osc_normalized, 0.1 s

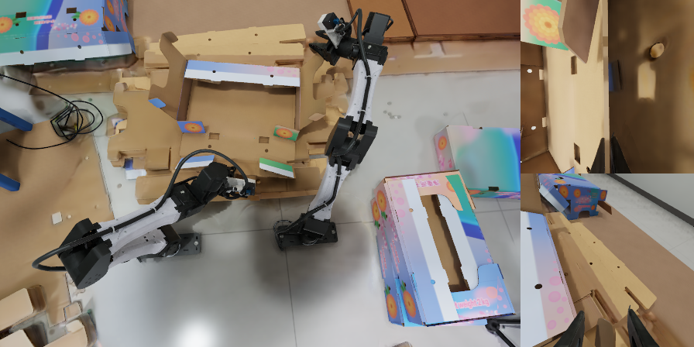R 548 -282 322, 66 68 -32, 75 -59 30, 38. L 210 2 127, 62 -49 -61, -64 13 -75, 3. Camera -151 -29 1017, 36 -6 -93, -8 -100 3

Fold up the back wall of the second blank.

[-0.022, 0.005, -0.002, 0.000, 0.000, 0.000, 0.17, 0.000, 0.000, 0.000, 0.000, 0.000, 0.000, 1.00]
